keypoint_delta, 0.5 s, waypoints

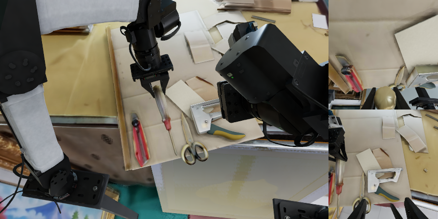R 118 347 253, -11 72 69, 98 -2 19, 56. L -50 468 348, 12 97 -23, 97 -6 24, 26. Camera 562, -6 85 53, 100 7 0

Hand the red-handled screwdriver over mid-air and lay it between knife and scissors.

R538503505489516473495520483 L494551508463497469513491483
